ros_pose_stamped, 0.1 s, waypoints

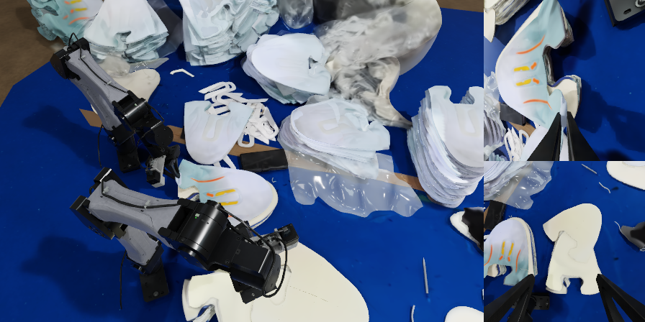R 258 -411 305, 47 1 -88, 1 -100 -1, 92. L 145 -8 112, 24 -43 -87, -88 29 -39, 9. Camera 152 -579 960, 21 53 -82, 94 -35 1
right_pose: {position: {x: 0.2578, y: -0.4106, z: 0.3049}, orientation: {x: -0.971, y: -0.006, z: -0.240, w: 0.006}}
right_gripper: {position: 0.0920}
left_pose: {position: {x: 0.1454, y: -0.0083, z: 0.1117}, orientation: {x: 0.539, y: -0.802, z: 0.256, w: 0.022}}
left_gripper: {position: 0.0092}

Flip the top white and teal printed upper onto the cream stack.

right_pose: {position: {x: 0.2575, y: -0.4103, z: 0.3047}, orientation: {x: -0.971, y: -0.006, z: -0.241, w: 0.006}}
left_pose: {position: {x: 0.1489, y: -0.0237, z: 0.0742}, orientation: {x: 0.567, y: -0.780, z: 0.258, w: 0.059}}
left_gripper: {position: 0.0000}
